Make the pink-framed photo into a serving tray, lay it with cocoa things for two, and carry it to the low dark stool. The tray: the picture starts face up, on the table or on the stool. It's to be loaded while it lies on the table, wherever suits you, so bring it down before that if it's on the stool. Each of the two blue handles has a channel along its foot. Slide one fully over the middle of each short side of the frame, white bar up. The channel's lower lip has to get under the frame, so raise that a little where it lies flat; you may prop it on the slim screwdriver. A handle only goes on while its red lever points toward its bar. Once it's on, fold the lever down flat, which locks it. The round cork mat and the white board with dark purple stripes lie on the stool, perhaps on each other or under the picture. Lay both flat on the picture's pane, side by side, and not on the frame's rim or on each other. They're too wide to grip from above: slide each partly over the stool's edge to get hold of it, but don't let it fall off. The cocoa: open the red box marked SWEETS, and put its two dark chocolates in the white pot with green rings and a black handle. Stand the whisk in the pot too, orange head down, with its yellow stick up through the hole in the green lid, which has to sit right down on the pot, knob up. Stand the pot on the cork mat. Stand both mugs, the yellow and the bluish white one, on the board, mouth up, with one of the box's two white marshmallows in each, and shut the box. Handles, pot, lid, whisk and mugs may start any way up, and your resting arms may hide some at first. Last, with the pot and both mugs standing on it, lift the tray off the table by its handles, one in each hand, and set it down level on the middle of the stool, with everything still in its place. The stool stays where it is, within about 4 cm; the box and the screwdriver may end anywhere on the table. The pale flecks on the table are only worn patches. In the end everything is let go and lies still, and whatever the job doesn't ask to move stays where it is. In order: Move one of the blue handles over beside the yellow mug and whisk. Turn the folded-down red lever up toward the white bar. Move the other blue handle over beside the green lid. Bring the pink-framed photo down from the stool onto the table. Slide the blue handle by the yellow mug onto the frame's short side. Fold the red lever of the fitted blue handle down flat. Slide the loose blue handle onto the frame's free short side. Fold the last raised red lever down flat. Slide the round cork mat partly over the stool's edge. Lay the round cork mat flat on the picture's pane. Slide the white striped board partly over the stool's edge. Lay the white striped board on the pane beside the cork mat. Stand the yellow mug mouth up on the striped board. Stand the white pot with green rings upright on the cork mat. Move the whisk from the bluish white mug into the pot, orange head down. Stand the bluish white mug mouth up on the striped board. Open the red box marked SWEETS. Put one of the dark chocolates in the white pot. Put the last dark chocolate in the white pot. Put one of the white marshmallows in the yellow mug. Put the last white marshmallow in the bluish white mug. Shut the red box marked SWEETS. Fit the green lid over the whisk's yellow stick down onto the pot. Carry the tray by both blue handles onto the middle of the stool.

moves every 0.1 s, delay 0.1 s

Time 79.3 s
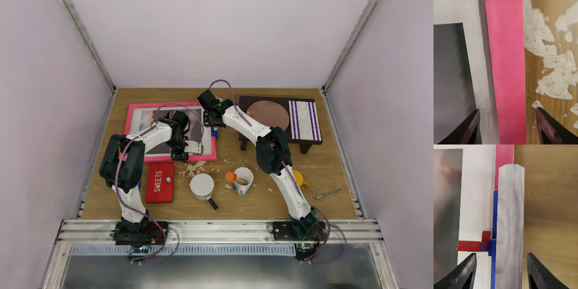C560 R498722406486584553599513506034 L471737369516599501497502400039

R507462489503502499500 L492469494496495500500
R506457491504502500500 L491459497498494500500
R507455493505502501500 L492459498499494498500
R509456495506502501500 L492462498500494497500
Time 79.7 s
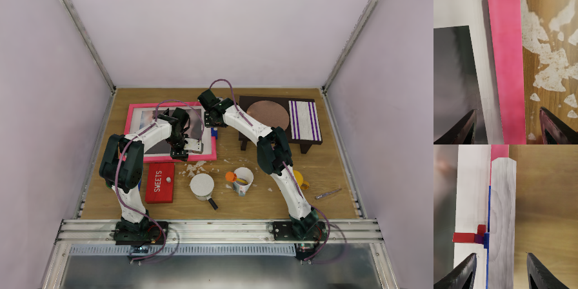C560 R499721404487585551599511506034 L471732369515599500496501400043

R515452496506502501500 L498470502499494493500
R522449496506502501500 L504477507499493489500
R528446495506501501500 L514477525500492482485
R535445496506501501500 L522477540502491476485
